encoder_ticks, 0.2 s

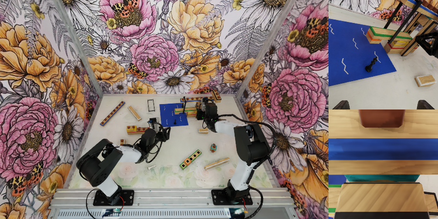R joints 12 108 60 17 5 3, 508 -210 97, 85 9 -51, 11 -99 -1, 31. L joints -39 94 31 46 -6 -32, 347 41 122, 80 -53 -27, -36 -79 49, 64. Camera -124 54 866, 64 -1 -77, -1 -100 1
2186,3272,2730,2238,2102,2088,31,1600,3114,2403,2577,1982,1684,64

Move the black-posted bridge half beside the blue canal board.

2187,3299,2726,2209,2104,2086,0,1600,3114,2403,2577,1982,1684,64
